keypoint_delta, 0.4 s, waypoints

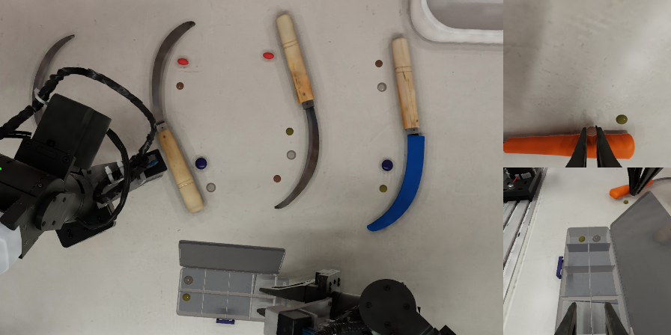R 45 643 -136, -88 47 9, 9 -3 100, 25. L -192 652 1, -1 100 -1, 42 -1 -91, 9. Camera 676, 3 100 7, 100 -4 0

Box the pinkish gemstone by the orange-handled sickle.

R500500500500500505499500496 L592453366528497552515495529
